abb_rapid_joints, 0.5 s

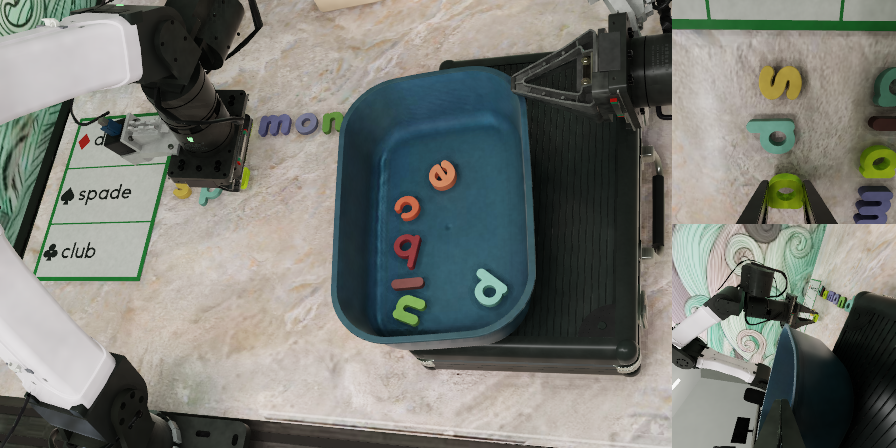R joints 15 115 42 65 -75 68, 320 -48 132, -1 100 -4, 24 -3 -97, 0. L joints -9 104 61 -48 -10 -101, 300 288 24, 1 17 -98, 100 3 1, 23. Camera -121 -205 779, 40 40 -83, 17 -92 -36
T_ROB_R: MoveAbsJ [14.9,115.5,42.1,65.1,-75.2,68.4], vmax, fine, tool0;
T_ROB_R: g_MoveTo 0.0;
T_ROB_L: MoveAbsJ [-8.8,103.6,61.0,-47.9,-10.0,-100.5], vmax, fine, tool0;
T_ROB_L: g_MoveTo 23.2;

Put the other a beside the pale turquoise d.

T_ROB_L: MoveAbsJ [-8.8,103.0,60.9,-48.2,-10.0,-100.5], vmax, fine, tool0;
T_ROB_L: g_MoveTo 19.5;
